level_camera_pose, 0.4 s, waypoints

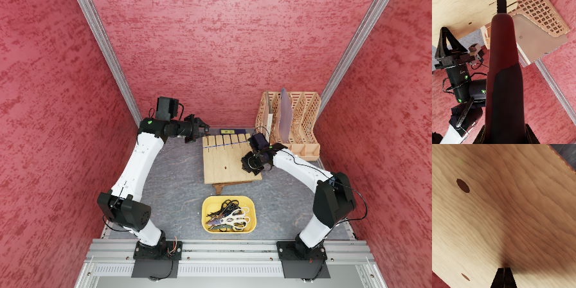R 142 751 459, -36 90 24, 61 43 -67, 0. L -31 513 487, 81 48 35, -7 -51 86, 31. Camera 885, 0 77 63, 100 0 0
R536688365464590524561543433000 L492628372581548535493449586031

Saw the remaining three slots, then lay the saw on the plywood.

R536690364465591520561539431000 L492637374581548535492450586000
